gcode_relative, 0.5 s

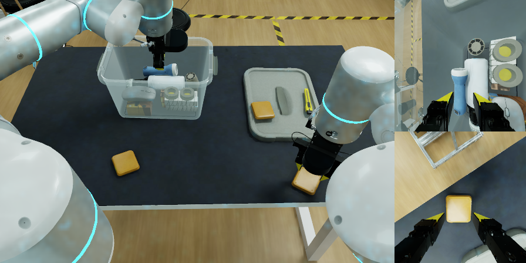R 539 -285 48, 0 0 -100, 55 83 0, 54. L 925 137 116, 31 -2 -95, -95 5 -31, 37. Camera 53 44 795, 65 -2 -76, -2 -100 1

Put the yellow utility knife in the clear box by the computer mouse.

T1 G91 G1 X0.0 Y0.0 Z0.0 A0.0 B0.0 C0.0 S53.9
T2 G91 G1 X1.7 Y-35.1 Z31.7 A-1.5 B-0.1 C5.7 S35.7
